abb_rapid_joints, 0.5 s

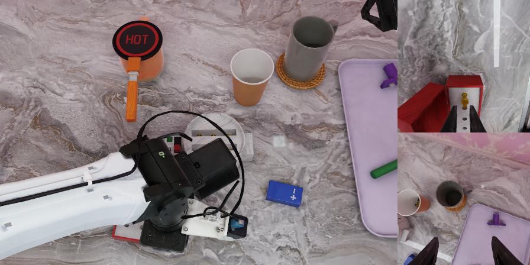R joints 2 101 105 -61 -10 -17, 438 -270 260, 52 18 -84, 33 -94 1, 64. L joints -58 97 63 -56 0 42, 151 60 63, 1 0 -100, -99 17 -1, 15. Camera -5 1 723, 45 2 -89, 1 -100 -2
T_ROB_R: MoveAbsJ [1.5,101.1,104.6,-61.1,-10.0,-16.7], vmax, fine, tool0;
T_ROB_R: g_MoveTo 63.9;
T_ROB_L: MoveAbsJ [-58.2,96.7,63.0,-55.9,0.1,41.5], vmax, fine, tool0;
T_ROB_L: g_MoveTo 15.5;

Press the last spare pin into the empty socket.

T_ROB_R: g_MoveTo 64.1;
T_ROB_L: MoveAbsJ [-57.6,97.7,61.1,-54.9,0.9,42.0], vmax, fine, tool0;
T_ROB_L: g_MoveTo 16.0;
